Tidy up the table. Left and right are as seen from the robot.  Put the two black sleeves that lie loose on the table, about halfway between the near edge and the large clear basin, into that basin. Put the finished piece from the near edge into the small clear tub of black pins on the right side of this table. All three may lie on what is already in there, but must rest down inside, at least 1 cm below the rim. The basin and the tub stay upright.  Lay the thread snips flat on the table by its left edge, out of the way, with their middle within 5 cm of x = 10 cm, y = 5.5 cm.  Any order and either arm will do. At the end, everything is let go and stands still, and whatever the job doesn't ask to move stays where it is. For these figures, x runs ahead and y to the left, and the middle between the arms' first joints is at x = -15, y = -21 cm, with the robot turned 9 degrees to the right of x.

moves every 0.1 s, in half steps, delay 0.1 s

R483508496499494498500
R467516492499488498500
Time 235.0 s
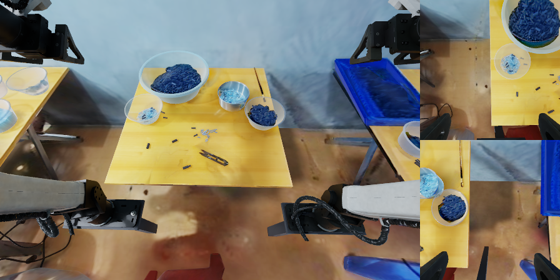C559 R590563339500587549600501498094 L414563341503588548600499496094

R444528484498476494500
R428528478500468494500
R440516479503470492500
R440516481503468492500
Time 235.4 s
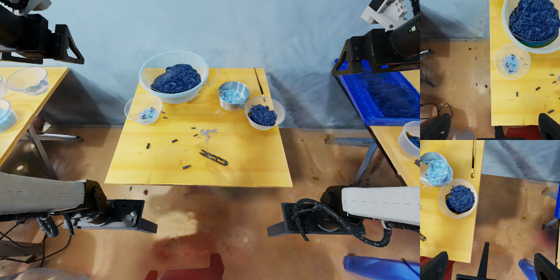C559 R579569336493589544599501514094 L414563341503588548600499496094

R439522482503466490500
R444522484503468490500
R441522483503466490500
R439522484503466490500
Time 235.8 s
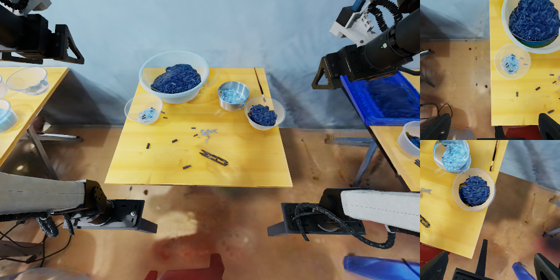C559 R569573334488590541595498531094 L414563341503588548600499496094

R446520483503468490500
R443522482503468490490
R440524481503466490490
R446520483503470492495
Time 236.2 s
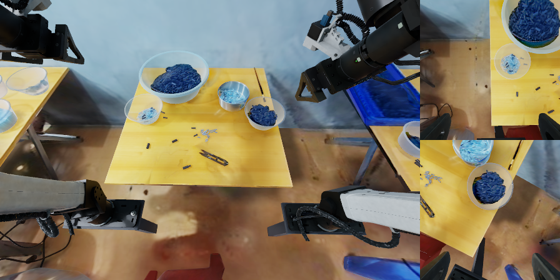C559 R558578331484592536587496548085 L414563341503588548600499496094

R444522484503468492492
R439526484503466492492
R445524486501468493495
R442528485501468493492
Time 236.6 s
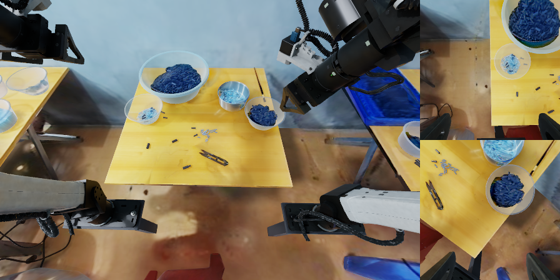C559 R547583327480593532577494564077 L414563341503588548600499496094

R439532488499466492492
R441534487499468492500
R439536488498466490492
R436536487498464490492
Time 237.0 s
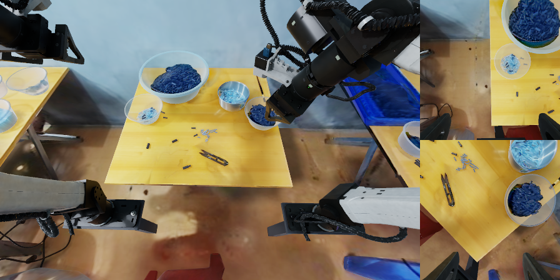C559 R538587324478594528565493576066 L414563341503588548600499496094

R441532487499468492495
R440534486499466492491
R436536485499464492492
R442532485499468492500
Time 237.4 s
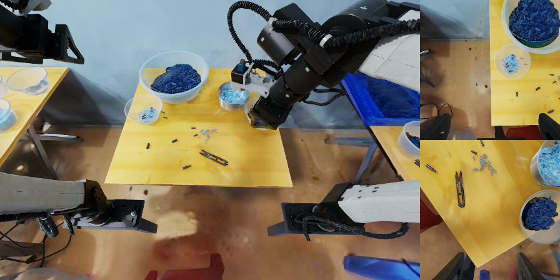C559 R527592322477595522549492587054 L414563341503588548600499496094

R437536485499466492492
R433534484499462492492
R438528486500466494500
R434526486498464494495
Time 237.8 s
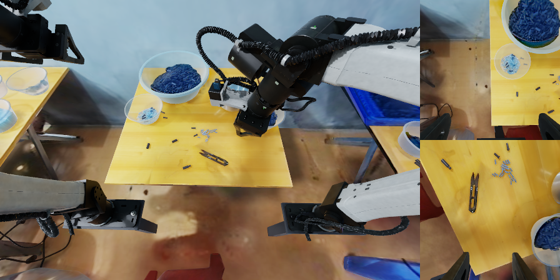C559 R517600318479597515533493594047 L414563341503588548600499496094

R426518487499462498495
R429510490500464500500
R425516485499462498500
R423520482497460497500
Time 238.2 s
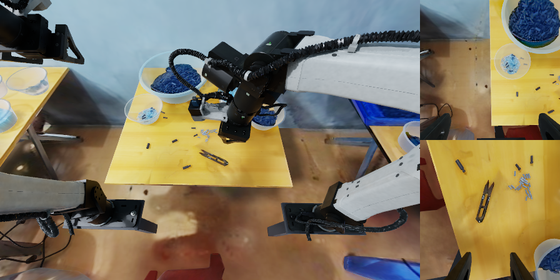C559 R508604317481598511516493598043 L414563341503588548600499496094

R428518482497464499500
R427524480495462498500
R426526478495458498500
R432522480493462499500
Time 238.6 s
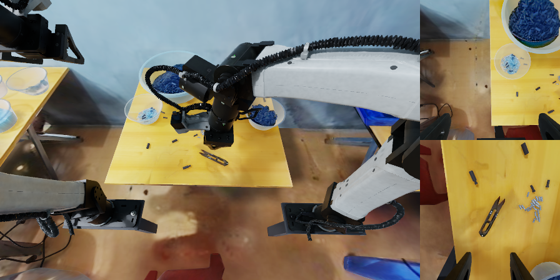C559 R497609315483598506498493600043 L414563341503588548600499496094

R432532476493460499500
R433538473492458497500
R438534476492462497500
R444540475492464497500
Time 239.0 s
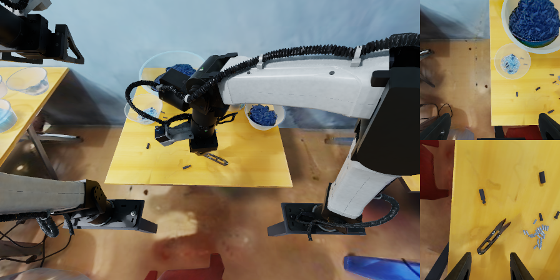C559 R487616312486599501480496598043 L414563341503588548600499496094

R454540478493470499500
R458540481493474499500
R462534481492478501500
R470528484492484501500
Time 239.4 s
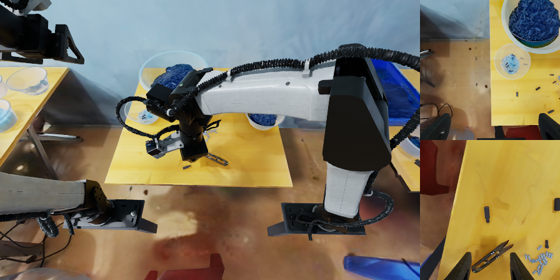C559 R482624311488599498469498595043 L414563341503588548600499496094

R477524486494488502500
R482520488494492502500
R484520487494494502500
R489522485494494500500
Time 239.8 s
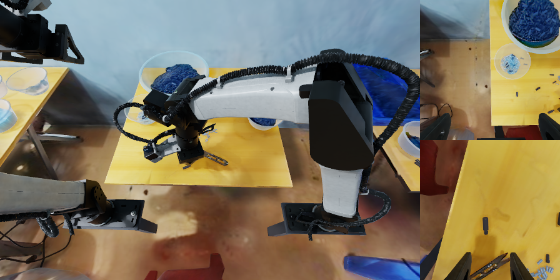C559 R480626311487599498466497594043 L414563341503588548600499496094

R493528483493494499500
R496532480492494497500
R498532479491494495500
R502528480491494495500
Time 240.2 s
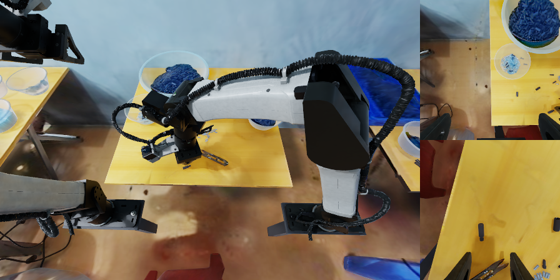C559 R478628311485599499466496594043 L414563341503588548600499496094

R507524480491494495500
R507520480491496495500
R509518479491496495500
R509518479491496495500
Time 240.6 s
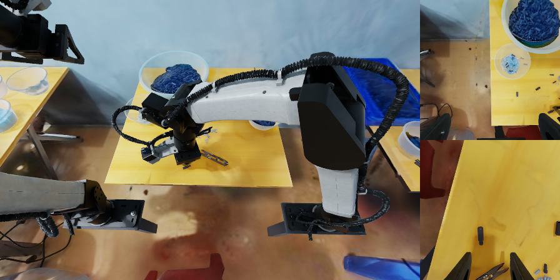C559 R477629311485599499465496594043 L414563341503588548600499496094

R509518479491496493500
R509516479491496493500
R509516479491496493500
R509516479491496495500
R509516479491496495500
R508514482491496495500
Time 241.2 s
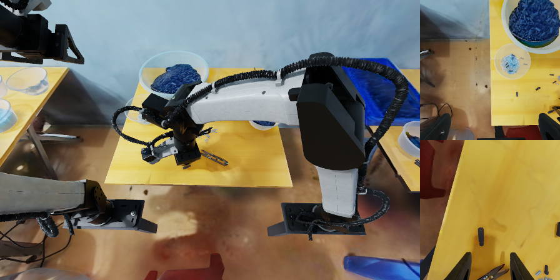C559 R477629311485599498465496594043 L414563341503588548600499496094

R508514484491496495500
R508514484493496494500
R509512485493496494500
R507512486493496494500
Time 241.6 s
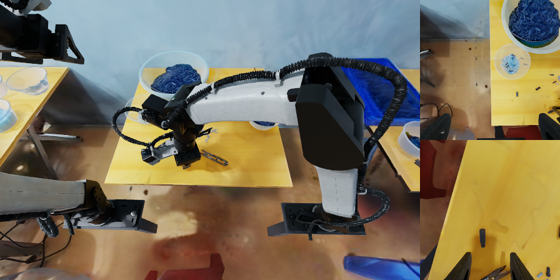C559 R477629311485599498465497594043 L414563341503588548600499496094

R507510486494496496500
R505510487494498496500
R505508487494498496500
R505508487494498496500
R505508487494498496500
R505508487494498496500
R505508487494498496500
R505508487494498496500
R506508489494498496500
R507506491
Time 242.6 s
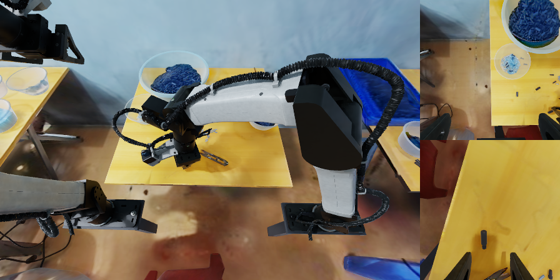C559 R477630310485599496464498593043 L414563341503588548600499496094

R506502493
R507500495
R507500495
R507500497
R507500497
R507500497
R506500498
R506500498
R506500498
R506500498
R506500498
R506500498
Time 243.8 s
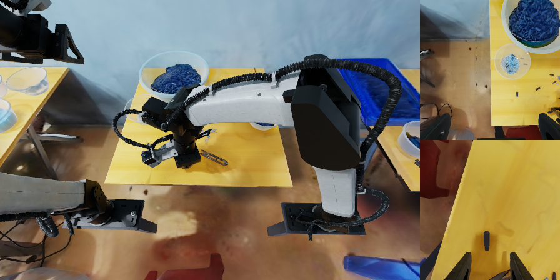C559 R478631309486599495464500593043 L414563341503588548600499496094

hold
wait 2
R501512497
R501522497500498500500
R502530495
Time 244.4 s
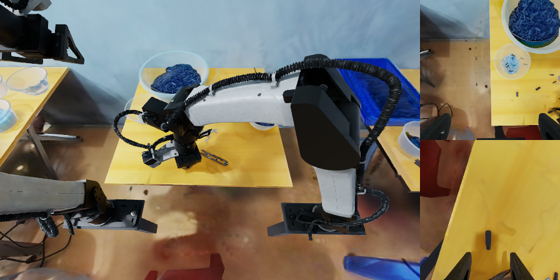C559 R478631309487599495464500593043 L414563341503588548600499496094

R498526496
R494524500
R488520503502498506500
R491520504502498506500
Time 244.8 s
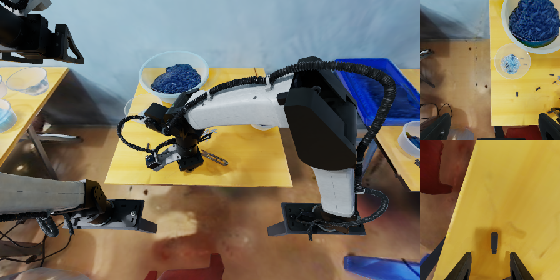C559 R479634308489599494463502593043 L414563341503588548600499496094

R493522503
R493522503
R491520504
R490518502504500505500
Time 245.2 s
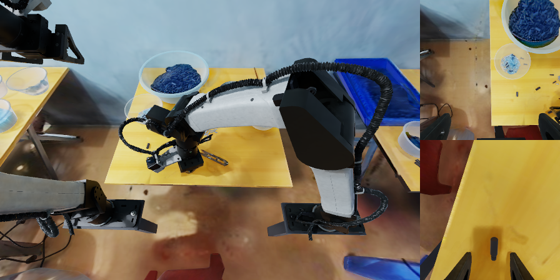C559 R480637308490599493462502593043 L414563341503588548600499496094

R493514503504500505500
R493510503
R492506506
R492506506
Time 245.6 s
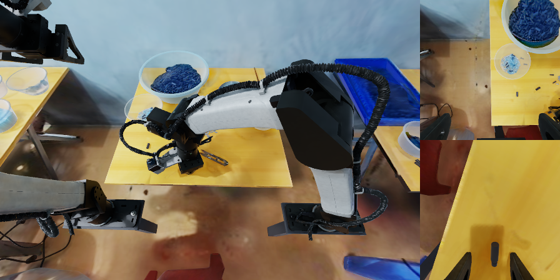C559 R479638307489599494462502593042 L414563341503588548600499496094

R493506505
R493506505
R493506505
R493506505
R493506505
R493506505
R493506505
R495504504
R497502503
R497502503
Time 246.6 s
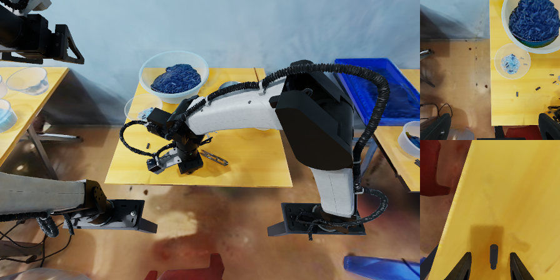C559 R479638307488599494462501592042 L414563341503588548600499496094

hold
hold
hold
hold
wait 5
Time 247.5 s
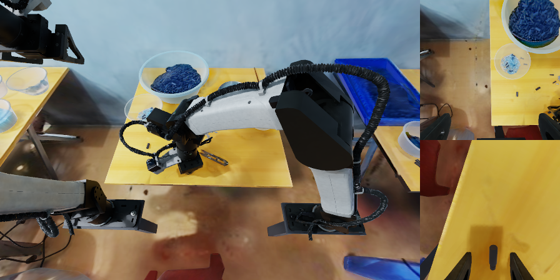C559 R479638308488599494462501592042 L414563341503588548600499496094

R501502502500502500460
R501500502500502500460
R504502500499502498480
R506502500499502498493
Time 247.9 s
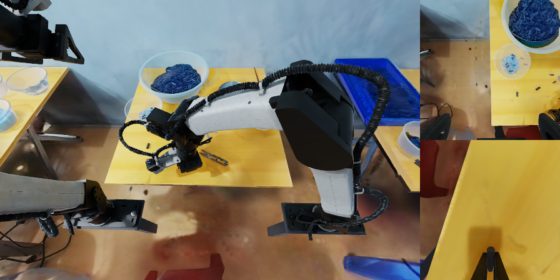C559 R478638308486599495462500592008 L414563341503588548600499496094

R506500500499502498493
R506502500499502498493
R510482503
R512464504
R530444516
R544422528
R557404533
R570398545
R580404547
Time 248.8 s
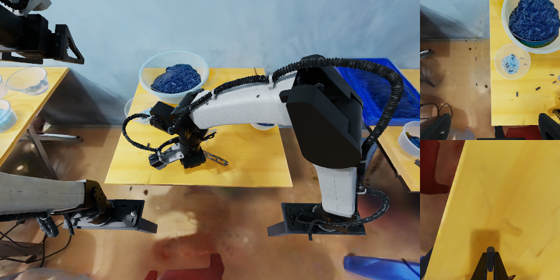C559 R483632312486599495463499593008 L414563341503588548600499496094

R589420544499500498493
R575442525
R578450522496498495493
R582452527
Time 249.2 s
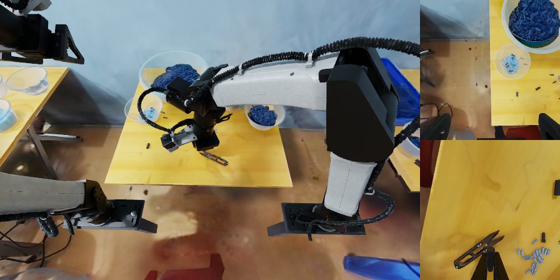C559 R491626320486599497464498593008 L414563341503588548600499496094

R594446535
R576446527
R573448524496498502493 L506512498
R576454523 L511522495
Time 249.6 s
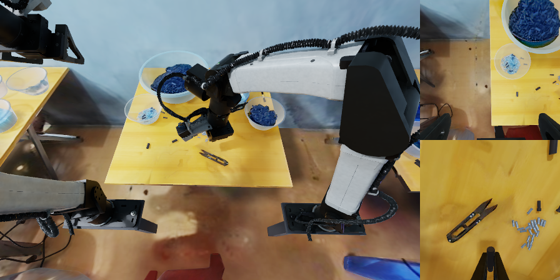C559 R502623327487599497466498594008 L414563341503588547600498496094

R589454526 L514530492498500501500
R576456521 L513514495
R574454517496498502493 L519522494508498503494
R573454515496496502493 L525540492508498503494
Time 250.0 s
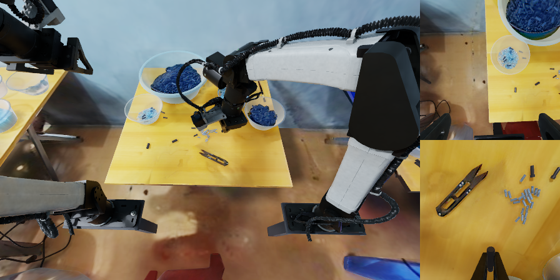C559 R512621335488599498467498594008 L417569340505590543600497494092

R584454522494496502493 L533560486507498501500
R573456515494498502493 L522538495510496503500
R571458514495496504493 L520536501512494502482
R566456514497494503493 L523540504512494504482
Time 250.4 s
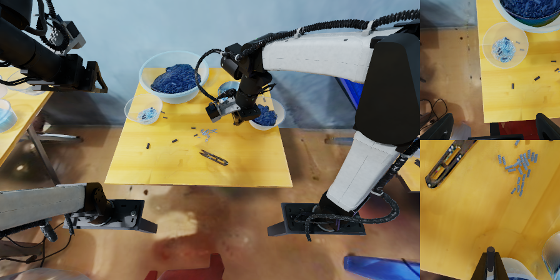C559 R523620341489599497468499595008 L422580336506591541600497492080

R574456522498496505493 L531558496510494503490
R566454518 L523544499510494503500
R565460521498498505493 L521542504512492502482
R563466522498496505493 L522544506512492502482
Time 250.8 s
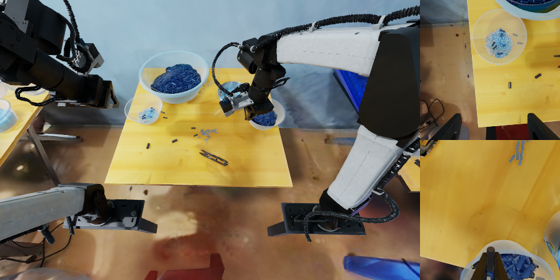C559 R533620346489599496468500595008 L428591333505592539600498491062

R569472530498496505493 L530558499510494503491
R558476526498496505493 L522544502510492503500
R550496521495496504493 L519544505512492502489
R546516518493496505493 L521546509513490501489
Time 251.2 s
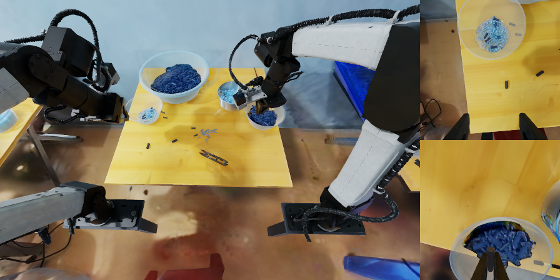C559 R542620352489599498469498595008 L433602330505593538599499490048

R550528523495496504493 L527560502511492500493
R541522522498498505493 L522546506511492500500
R528520515 L519546510513492499500
R517520504498498505493 L519548514513492499500
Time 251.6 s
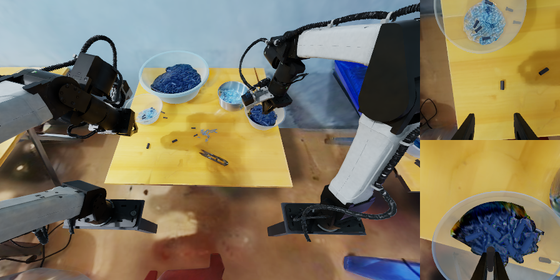C559 R549625356489599497469499595008 L437613328504593537599500490042

R513520501495498504493 L519556510511494500500
R515518500495500504493 L517548510511494500500
R513510499496500506493 L511530515511492500500
R511504495 L508524519511492500500
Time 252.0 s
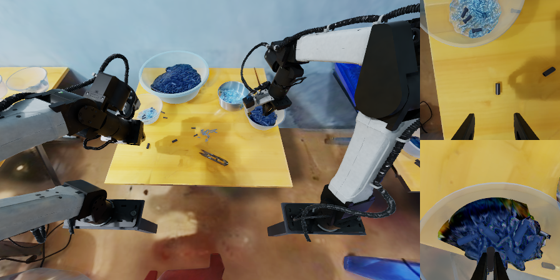C559 R550629357489599497468499595008 L440622326504593537599500489042

R508500494495502504493 L505522517508492499500
R506500493495502504493 L503526512506494500500
R508500493495502504493 L502524510505494502500
R507500491495502504493 L502520510507496501500
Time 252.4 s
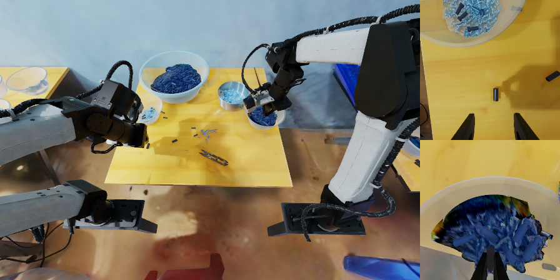C559 R551630357489599498468498595008 L441626327504592538600499491042

R507498491495502504493 L502518510507496501500
R509498490493502505493 L499518509505496502500
R510498492493502505493 L501518508505496502500
R510498492493502505493 L499514509505496502500
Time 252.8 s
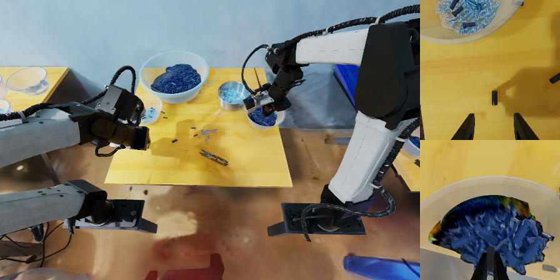C559 R551631358489599498468498595008 L442629327504592538600499491042

R507496491493500505493 L499508509505496502500
R504494490495500504493 L497504510505496502500
R504492490495500504493 L497502508505496502500
R504494490495502504493 L496502506
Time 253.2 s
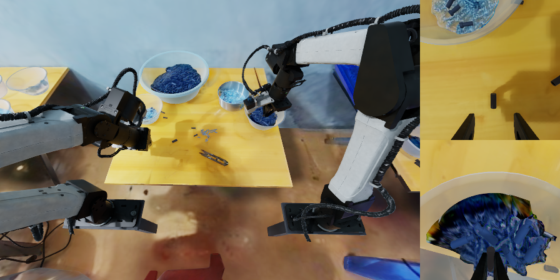C559 R551631358489599498468498595008 L442630327505592539600499491042

R504492490493502505493 L495502504
R506492489493502505493 L495502504
R506492489493502505493 L495502504
R506492489493502505493 L495502504
R506492489493502505493 L495502504
R506492489493502505493 L495502504
R504492490494500502493 L497502503
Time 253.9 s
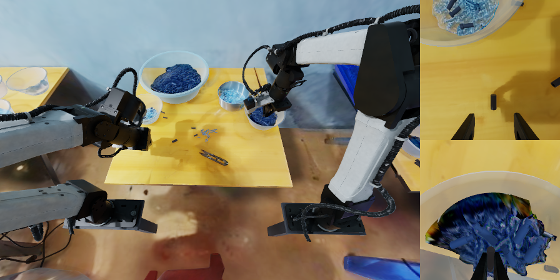C559 R551631358488599498469498595008 L442630328504592540600500491042

R502492488
R500492489
R500492489
R499492492
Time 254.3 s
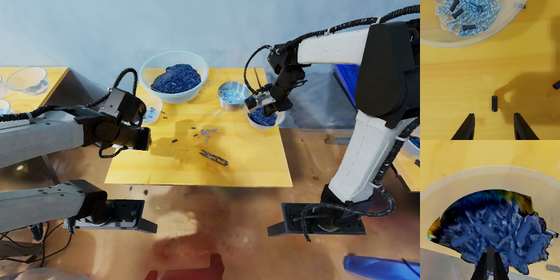C559 R552631357487599497469499595008 L442630328503591541600500492042

R499492492
R499492492496500502514
R499492492496500502512
R501492491496500502509
R501494493
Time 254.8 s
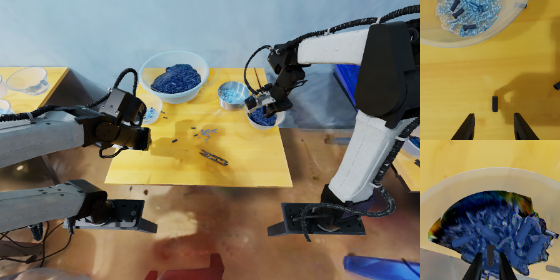C559 R552631357487599497469499595019 L442630328503591541600500492042

R501494493
R501494493
R501476493 L502516499
R501458493 L504532500500502500500
R504430494497504499500 L503534501
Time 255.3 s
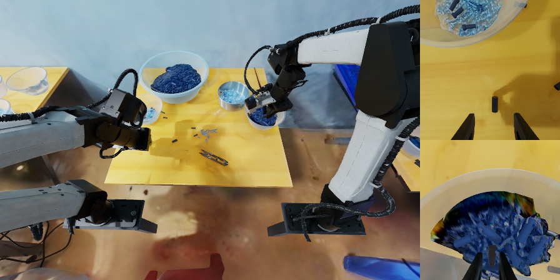C559 R552631356487599495469501595019 L442633327503592540600501492042

R508404499502508499500 L505522507
R512394497503512501500 L507508512
R524388490503516501514 L507506512
R535384486503518501514 L505508507
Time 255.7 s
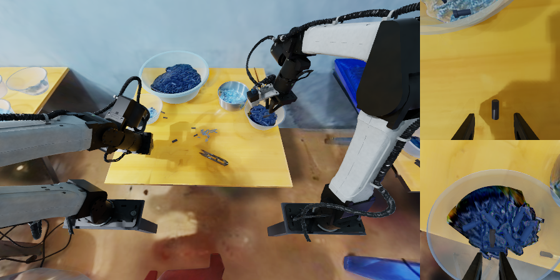C559 R553621357487599495471501596025 L442636328503592540600501492042

R542384481502520499508 L502508506
R529410482502516499500 L502504506
R536418477502516499509 L502502506
R543424474500516500509 L502502504
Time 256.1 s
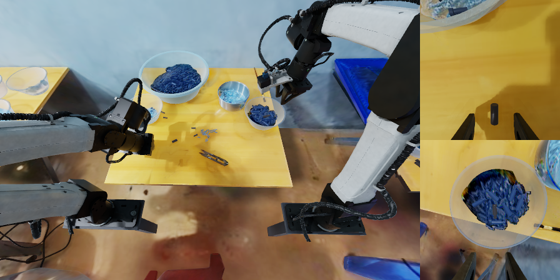C559 R559610356486599496477501597036 L442638328503591540600501491042

R552422479502516499505 L502502504
R547422483506514500500 L501504502
R527436482506508500500
R518444482506504500500
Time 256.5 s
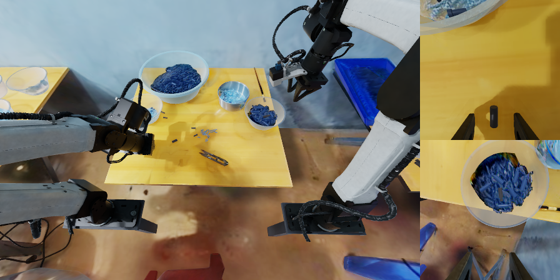C559 R567604355486599495486502599041 L442638328503591541600501491042

R518446486506504500500
R521448489506504500500
R520448492508504499500
R517450489508504499500
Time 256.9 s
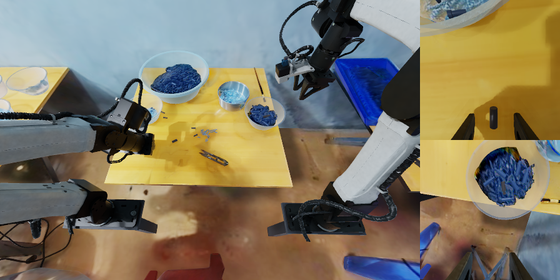C559 R570601354486599495488503599041 L442638328503591541600500491042

R514452488508502499500
R515450489508504499500
R516450491508504499500
R511454491508502499500
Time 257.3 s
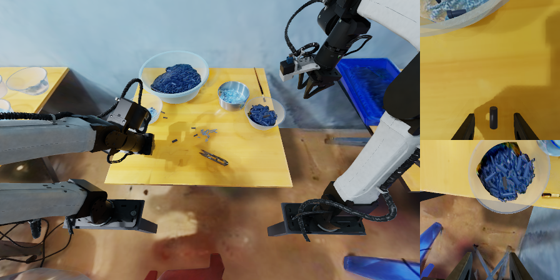C559 R572599354486599495490504599041 L442638328503591541600500491042

R507460491508500499500
R503464490508500499500
R501464493508500499500
R501466493508500499500
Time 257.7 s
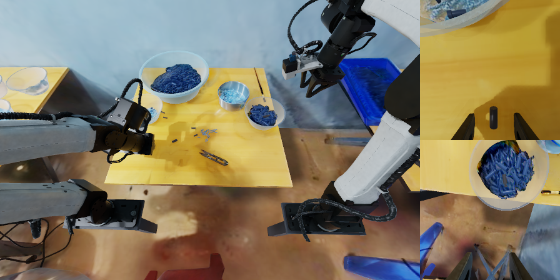C559 R572598353486599494491504599041 L442638328503591541600500491042

R501464493508500499500
R501466493508500499500
R501466493508500499500
R502466495510500498500
R502464495510500498500
R502466495510500498500
R502466495508500499500
R502466495508500499500
R502466495510500498500
R502466495510500498500 L500500500500500500460
R502466495510500498500 L500500500500500500460
R502466495510500498500 L502500499499500498480
R502466495508500499500 L501500497497500499493
